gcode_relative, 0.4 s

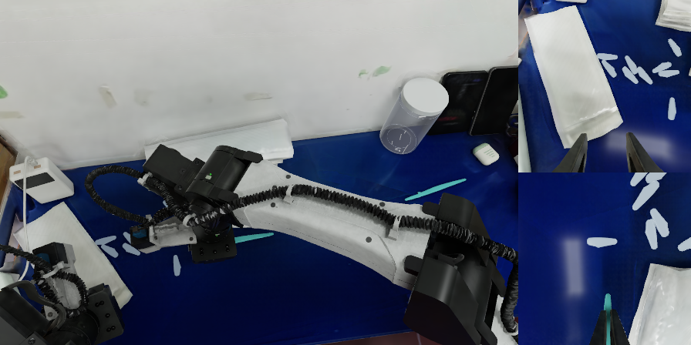R 304 175 74, 2 23 -97, 100 0 2, 4. L 249 351 97, 59 8 -80, 17 -99 3, 36. Camera 109 122 670, 46 -10 -88, -21 -98 0

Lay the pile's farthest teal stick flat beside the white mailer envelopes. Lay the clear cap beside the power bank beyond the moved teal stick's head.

T1 G91 G1 X-0.2 Y1.1 Z0.5 A0.1 B0.0 C-0.2 S0.0
T2 G91 G1 X0.2 Y0.2 Z-0.6 A0.2 B0.0 C0.1 S35.9
